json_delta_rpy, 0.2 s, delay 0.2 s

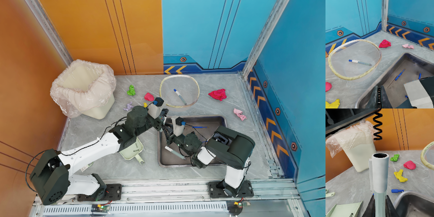R 283 -4 140, 73 68 -2, 65 -70 -31, 14. L 301 -15 242, 64 -70 -31, -74 -68 0, 5. Camera -120 -8 912, 55 1 -84, -2 -100 -2

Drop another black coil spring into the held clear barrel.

{"right": {"position": {"x": -0.8, "y": 0.8, "z": 1.0}, "rotation": {"roll": 0.1, "pitch": 0.0, "yaw": 0.2}, "grip": 0.00}, "left": {"grip": 0.00}}
